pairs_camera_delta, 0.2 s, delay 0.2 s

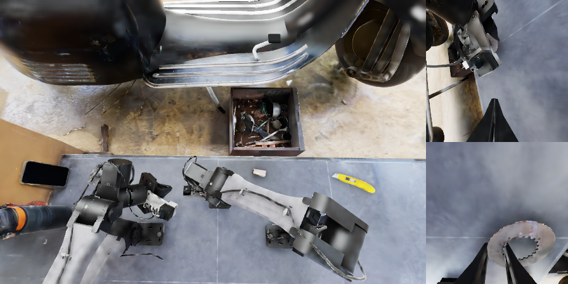R 24 179 733, 3 31 95, 2 -95 31, 26. L -143 148 669, 63 2 77, -31 92 23, 0. Camera 775, -1 -30 -95

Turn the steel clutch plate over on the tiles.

R: position x=-1 y=+3 z=+10 rotation rx=+0.1 ry=-0.1 rz=+0.2 grip=-4 | L: position x=+0 y=+0 z=+0
